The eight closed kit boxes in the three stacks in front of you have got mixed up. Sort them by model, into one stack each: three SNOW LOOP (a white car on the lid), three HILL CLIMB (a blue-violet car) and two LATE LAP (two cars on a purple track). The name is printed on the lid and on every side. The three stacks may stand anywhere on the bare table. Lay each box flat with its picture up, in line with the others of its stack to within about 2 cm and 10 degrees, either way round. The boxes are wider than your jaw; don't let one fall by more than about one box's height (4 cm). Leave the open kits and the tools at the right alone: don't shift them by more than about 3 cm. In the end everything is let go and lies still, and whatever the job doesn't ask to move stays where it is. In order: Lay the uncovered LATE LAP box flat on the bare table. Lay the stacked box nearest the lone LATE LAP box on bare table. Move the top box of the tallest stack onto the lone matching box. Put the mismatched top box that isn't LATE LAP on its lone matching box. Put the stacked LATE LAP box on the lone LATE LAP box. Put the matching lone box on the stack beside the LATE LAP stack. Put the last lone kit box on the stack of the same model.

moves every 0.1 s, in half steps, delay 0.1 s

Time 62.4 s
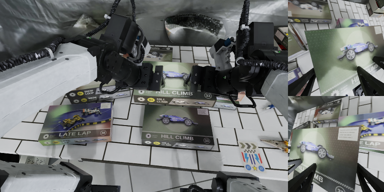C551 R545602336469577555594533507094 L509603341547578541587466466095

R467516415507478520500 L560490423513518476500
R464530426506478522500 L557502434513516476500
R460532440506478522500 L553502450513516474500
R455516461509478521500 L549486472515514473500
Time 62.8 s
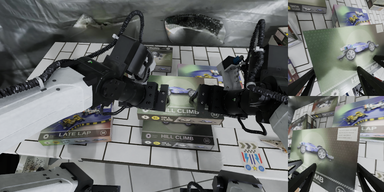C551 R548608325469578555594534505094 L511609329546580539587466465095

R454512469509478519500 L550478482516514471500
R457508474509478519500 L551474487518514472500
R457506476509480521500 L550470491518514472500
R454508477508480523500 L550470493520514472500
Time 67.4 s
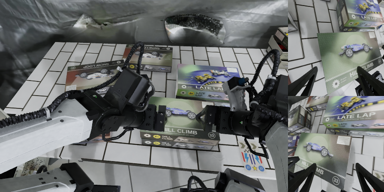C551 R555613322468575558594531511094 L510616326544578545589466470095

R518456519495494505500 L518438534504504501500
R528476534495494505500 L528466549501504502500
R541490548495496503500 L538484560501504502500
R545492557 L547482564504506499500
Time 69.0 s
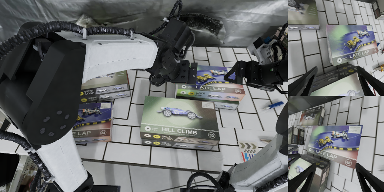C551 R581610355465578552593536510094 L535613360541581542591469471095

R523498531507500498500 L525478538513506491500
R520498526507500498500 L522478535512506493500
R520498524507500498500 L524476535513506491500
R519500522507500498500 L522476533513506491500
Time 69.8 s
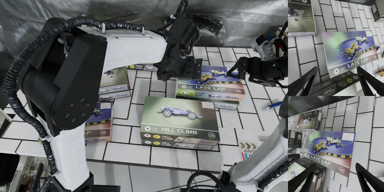C551 R585611361465577553593536510094 L540614366541581542590469471095

R512498516 L513482522510506492500
R511496513 L510482517510506492500
R508494508 L508476517510506492500
R508494508 L508476517510506492500
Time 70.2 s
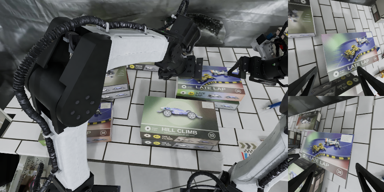C551 R586612362465577553593535511094 L540615367541581542590469471095

R507496506 L508476517510506492500
R506496508 L508476517510506492500
R507496506 L508476517510506492500
R507496506 L508478515510504494500
R506496508 L508482510507502496500
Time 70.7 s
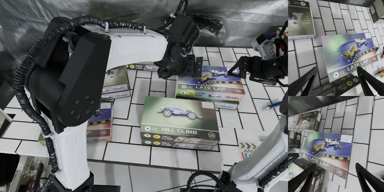C551 R586612362465577553593535511094 L541614368543579543589468469095

R506496508 L507486506505502495500
R506496508 L503490503
R506496508 L504492501
R506496508 L502494501
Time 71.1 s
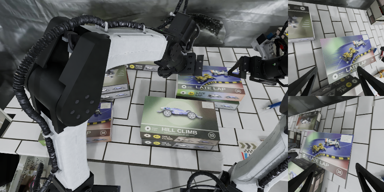C551 R586612362465577553593535511094 L542613369545578544589468467095

R505496505 L500494500
R503498503 L500494500
L500494500
L500494500
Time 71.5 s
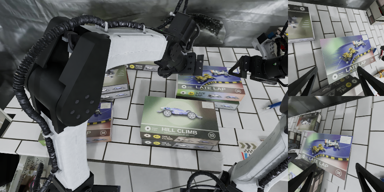C551 R587611363465576554593534511094 L542613369545578544589467467094

L500494500
L500494500
L500496500
L500496500
L498496499
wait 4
R500530500 L498522499
R500560500498502501500 L500548500
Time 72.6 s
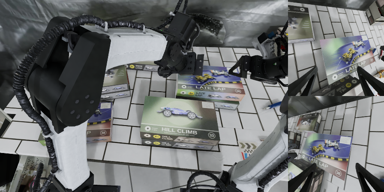C551 R587611363466576555593534512094 L542612369545577545588467467094

R497586497 L501576496
R493602496 L503598495
R487584501 L513592497
R484562506 L519580497
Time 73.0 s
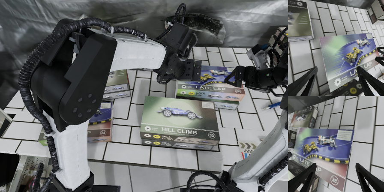C551 R586625362464577553593536511094 L542622369546577545588467467094

R478534511 L526550495
R473528507 L531532492
R461526500494500498500 L537522485498502499500
R452524493491498502500 L541514484497502497500
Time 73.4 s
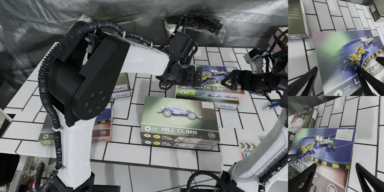C551 R584625365463573558592536513094 L546625369548575545587466464094

R448518484488494507500 L544500483498506493500
R444512477485492510500 L556486478497512489500
R445506473484492514500 L561476475498514485500
R439498471485490517500 L568468471498518483500
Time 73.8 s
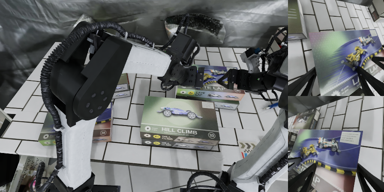C551 R583625366462572558592537514094 L546625369547575545587466465094

R441480474488488515500 L567446472501518482500
R442460478490488516500 L569424475503518480500
R442432478490488514500 L569398475503518480500
R443404481494488515500 L567376474504518478500
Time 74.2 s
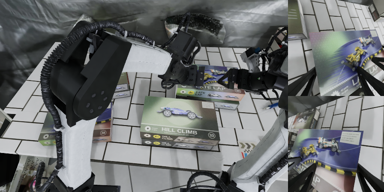C551 R583624365462573557592537513094 L546623370547576545588467465094

R441416480494488513500 L565388472504518478500
R435442479495488517500 L561410465503518480500
R433472474493486519500 L556438461501518482500
R433484474490486520500 L556450461501518482500
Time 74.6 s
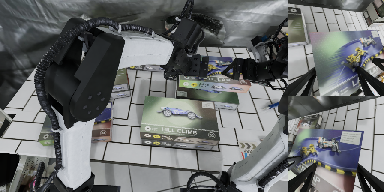C551 R584615366464573558593535513094 L547615371548575546587466465094

R434482476493486519500 L558448462501518482500
R435482479493486519500 L557448464501518482500
R435480481495486519500 L557446464501518480500
R436480483495486517500 L559446464501518480500
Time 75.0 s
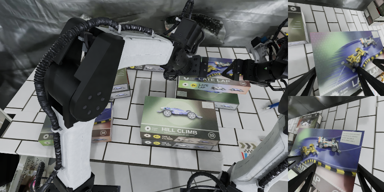C551 R584616365464574557593536512094 L547616371547576545587466465094

R436478483495486517500 L559446466503518480500
R436478483495486517500 L559446464503518480500
R421464477495484517500 L542432459503516480500
R406450473497484518500 L526418455503514480500
R388430468497482518500 L506402448503512480500
R375420465498480516500 L492394446503512480500
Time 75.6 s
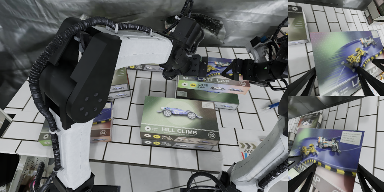C551 R581612364464574557593535513094 L545612369547576545588466466094

R366430458495480517500 L480404443503512480500
R363444453491482518500 L477418440501512482500
R363462447489482518500 L473438437501514482500
R362478442487482517500 L471452436500516484500
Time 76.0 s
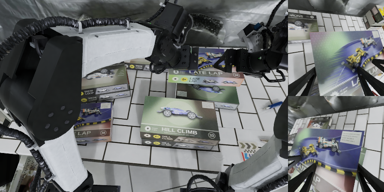C551 R569602363462572558592533519094 L533602366545575549589466470094

R363492439487482519500 L470464434500516484500
R367494440487484517500 L471468436500516484500
R368492442489484518500 L473468439500518484500
R372488445491484516500 L474466443503518482500
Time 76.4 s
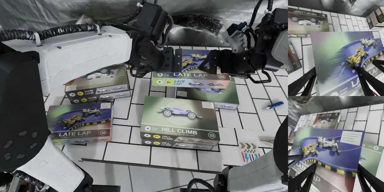C551 R555602357459574554591535522094 L519601360542576550591467475094

R373486448494484515500 L474466443503518482500
R377484450496482514500 L474470441503520482500
R379482455498482514500 L476472442501520482500
R381482458501484513500 L476476442501520482500
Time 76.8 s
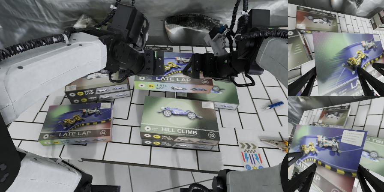C551 R542601352456575550590536524094 L505599356539575553592468478094

R383482458503484513500 L477480440499520481500
R384480461505484514500 L477484438499522481500
R386476463505486514500 L480486437497522481500
R387474468507486514500 L480490437496522482500
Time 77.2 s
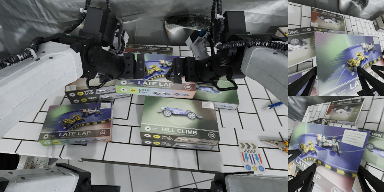C551 R528602347454576546589537527094 L491598351537575556593468482095

R388472468509486513500 L480494435494522482500
R388472468510486515500 L481498433494524482500
R388470470510488515500 L481502433493524480500
R389466473512488516500 L481506431493524480500
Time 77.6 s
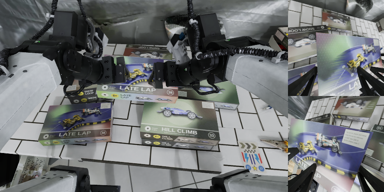C551 R515602343453577543588537531094 L478597346534574558594468486095

R388464476512490516500 L484508429491524479500
R390462479514490518500 L484512427491522479500
R387464482514492518500 L485514426489522478500
R385464488514494518500 L485516426490520477500
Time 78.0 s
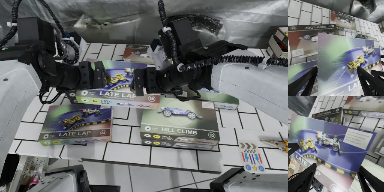C551 R502602336450577540586537536094 L464597341532574559594468489095

R385464490514494518500 L487518426488518476500
R386456494515496521500 L490514429490518475500
R385448498517498521500 L493512434491516473500
R384442500519498522500 L491510440491514471500
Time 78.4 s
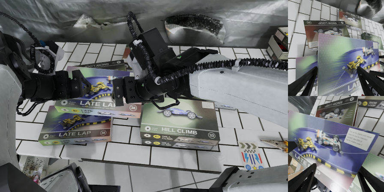C551 R489606331449579535584537539094 L451600334530575559594468493095

R380440499519498524500 L490504444493514471500
R379440497518498526500 L492498446497512472500
R381448497518500526500 L495502449497512472500
R383456496518500526500 L498508452498510470500
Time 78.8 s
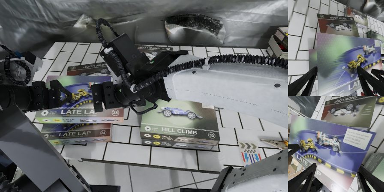C551 R476607327448579534583537542094 L438603328528576558595468497095

R395470499516500525500 L512520462498512470500
R406478502516502527500 L525530469500510469500
R427466510516502527500 L545518479500512469500
R434468507516502527500 L550524482501508467500
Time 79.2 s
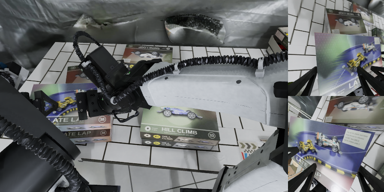C551 R468611326448578534583536542094 L431608324528577557595469496095

R435474503516500527500 L552528485499506467500
R438476498514498524500 L554524485499504465500
R440484492512496524500 L555522488499504465500
R442482493512494524500 L558520491499504465500
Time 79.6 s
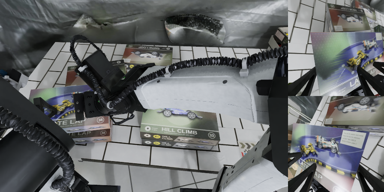C551 R466613327448577537583536542094 L429612323528577557595469495095

R446480494510494523500 L560520491499504465500
R446480494510494523500 L562518492499504465500
R446478492510494523500 L563516490499504465500
R446476492510494523500 L563514490498504462500
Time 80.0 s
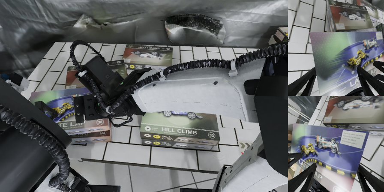C551 R465616327448577537583536542094 L429615323528577557595470495095

R449478490510494523500 L565516490498504462500
R449478490510494523500 L565516490498502462500
R451474491510494523500 L567512489498502462500
R449468490510494523500 L567506491498502462500
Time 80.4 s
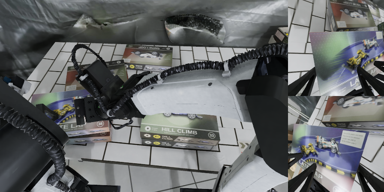C551 R465619327448577537583536542094 L428617322528577557595470494095

R449464490510494523500 L567502491498502462500
R451464491510494523500 L567500491498502462500
R451466489511494522500 L569500489498502462500
R453466490509494521500 L569500489498502462500
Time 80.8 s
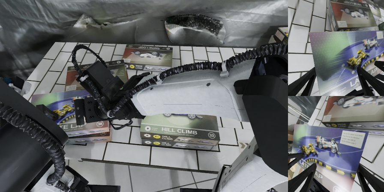C551 R464618328447576538583537542094 L428617323527577557595470494095

R453466490509494521500 L569500489498502462500
R453466490509494521500 L569500489498502462500
R453466490509494521500 L569500489498502462500
R453466490509494521500 L569500489498502462500
R453466490509494521500 L569498489498502462500
R453466490509494521500 L569498489498502460500
R453466490508494523500 L567496489498502462500
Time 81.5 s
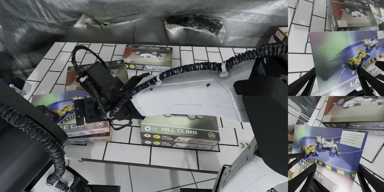C551 R465619327448576538583536542094 L428618323527577557595470494095

R453464490508494523500 L567494489498502462500
R453464491508494523500 L567494489498502462500
R453464491508492523500 L567494489498502462500
R453462491506492522500 L567494489498502462500
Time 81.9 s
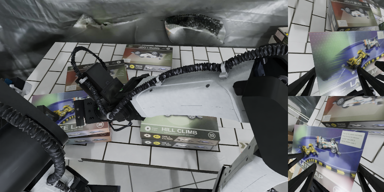C551 R464619327448576539584536541094 L428618323527577557595470494095

R453462491506492522500 L567494489498502462500
R455472496508500523500 L570506500498510462500
R458480501508506523500 L573514507496514462500
R458482501508506523500 L573514507496514462500
R457484499506502522500 L574516503497512464500
R453482498508500525500 L571514496497510464500
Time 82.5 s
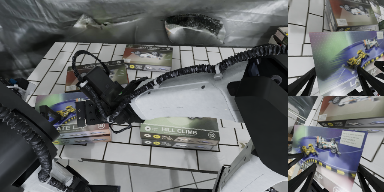C551 R465622328450576541586535537094 L429621325531577556595469491095

R453480498508498525500 L569516496497508464500
R453480496508496525500 L570514494495508464500
R452480493506496522500 L570510492495506465500
R452480493506494522500 L571508490495506464500
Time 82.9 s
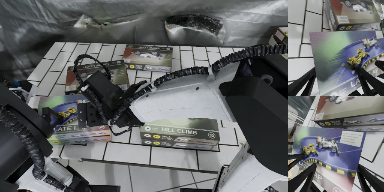C551 R466624328451576542586536536094 L429624325532577555594469489095

R453482491506494522500 L570510488495504464500
R455482490506492522500 L570510486493504463500
R453478490506492522500 L571508484493504463500
R453474490506492522500 L571506484493504465500
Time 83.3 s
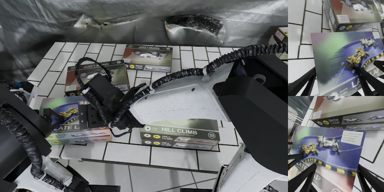C551 R466626328451576543586536535094 L429625326532577556594469489095

R453472490505492520500 L571504484491504464500
R453472490505492520500 L571504484491504464500
R453472490505492520500 L571504484491504464500
R453472490505492520500 L571504484491504464500
R453472490505492520500 L571504484491504464500
R453472490505492520500 L569504483491504464500
R474482495505498512500 L551500487492504475500
R496492501504504501500 L531496492494502484500
R514488502503508497500 L509486490495504488500
R531484500505512491500 L486474490495504495500
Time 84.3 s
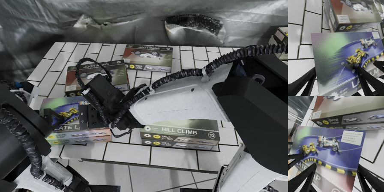C551 R466626329451576543586536535094 L429625326532576556594469489095

R534454497502512492500 L476446487495506495500
R539426494502512492500 L476424483496504493500
R539404508503512495500 L505418491493506488500
R539398523505512495500 L533424501490506483500
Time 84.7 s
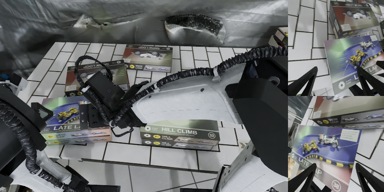C551 R467619327451577542587536535094 L421615327528576558596475486095

R555430544504514493500 L560450522487506480500
R571462558503514490500 L574468540487506480500
R583482568501514488500 L575480553486502482500
R577482568503510490500 L563480558489496487500
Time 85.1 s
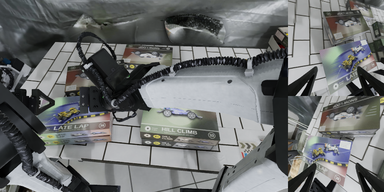C551 R473612335454576545589536530094 L430610334538576553593469479095

R567476566504508493500 L549480565491494494500
R563472567505506495500 L539480570492492498500
R561474566503506495500 L534482573494492500500
R561480566503504495500 L531486577493492502500
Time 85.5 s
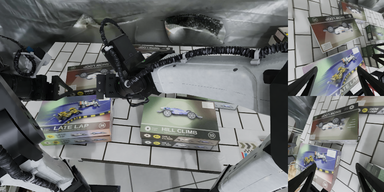C551 R482610346456576548590535526094 L440608344542576550591466475095

R561486566502504494500 L529494576491492502500
R561496566500504492500 L529500578489492501500
R559504565498504491500 L528502580491492502500
R560506564498504491500 L528502580491492502500
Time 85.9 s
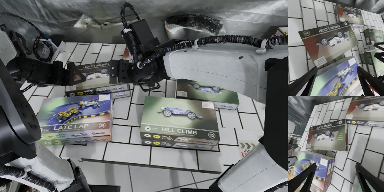C551 R489608357457575550590536524094 L448607356544577547590465473095

R560504564498504491500 L528502582493492502500
R560504564498506491500 L528502582493492504500
R559504565498506493500 L530504582493492504500
R560508564496506493500 L530504582495492505500
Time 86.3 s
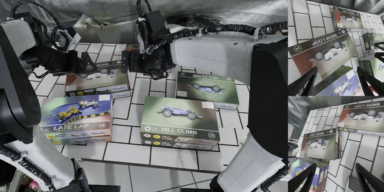C551 R497608368458575552591536522094 L455608368545577545589465471095

R562510562496504493500 L530506582495492505500
R560510562496504493500 L532506583495494505500
R561510560496504493500 L531508585495494505500
R560512562496506493500 L533510585495494505500
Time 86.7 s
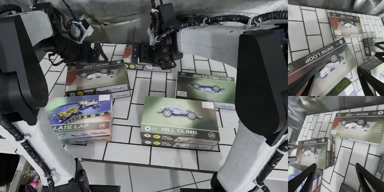C551 R505609380460575553591536519094 L463608381546578543588465469095

R561516560496506493500 L532514581495494505500
R561520560496506493500 L532518581495494505500
R561526558493506494500 L533524579495494505500
R561532558493506494500 L533530579495494505500
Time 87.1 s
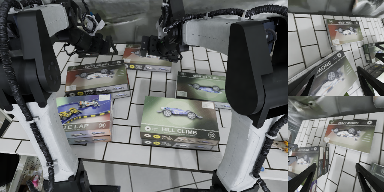C551 R512610391461575554592535517094 L470610393547578541588465467095

R560536555493506494500 L533536577492496506500
R558540553493506494500 L533538577492496506500
R555536550493506494500 L531538568492496506500
R552534547495506495500 L529540553488494505500
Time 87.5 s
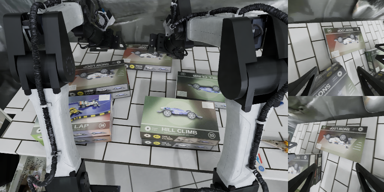C551 R519615401463575555592535515094 L476614407547578542587466464095

R540524529495504495500 L516536527486492505500
R537522522495504495500 L511534522486492505500
R534520521495504495500 L509534519486494505500
R532518519495504495500 L507530519488494505500
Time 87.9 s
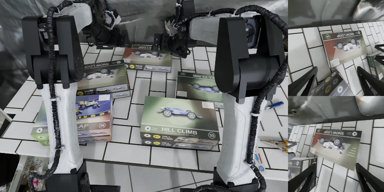C551 R522617406463575555593535514094 L480616413548578541587466464094

R535522518493506496500 L511534513486494505500
R534524513493504496500 L511536507486494505500
R532522513493504496500 L508532510486494505500
R531522508493504494500 L504532507486492507500
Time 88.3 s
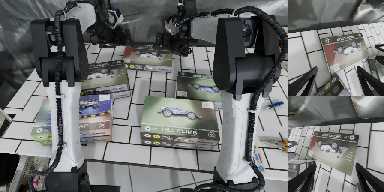C551 R525619409463574556593535514094 L482618416548578541586466463094

R529520508493506494500 L504532507486492507500
R527520507493506494500 L503532503486492507500
R530520510493506496500 L505532505486494505500
R532522511493506496500 L505534505486494505500
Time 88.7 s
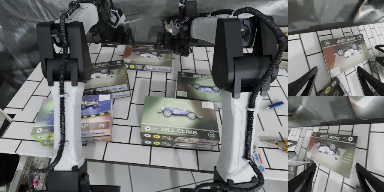C551 R525620411463574556593535514094 L483618418548578540586466463094

R531520506491506495500 L501532502488494505500
R527518501491504494500 L502530494486494505500
R521516497491504494500 L500528492486494505500
R520516495493504496500 L500528494488492505500
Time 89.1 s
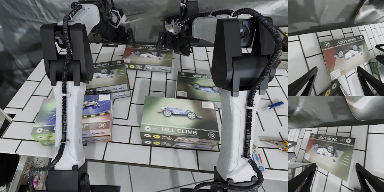C551 R527620412464574556593535513094 L484619419548578540586466462094

R520518495491504495500 L500526494488492505500
R520518493491504495500 L500528494488492505500
R520518495491504495500 L498528493488494505500
R520518495493504496500 L497526495488494505500
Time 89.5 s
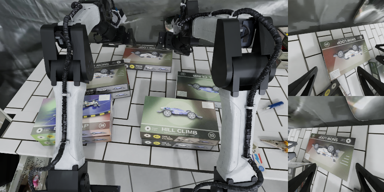C551 R527620412464574556593535513094 L484619419548578540586466463094

R520518495493504494500 L497526495488494505500
R522518495493504494500 L497526495488494505500
R522518495493504494500 L498528493488494505500
R522518495493506496500 L498528493488494505500
R522518495493506496500 L498526493490494506500
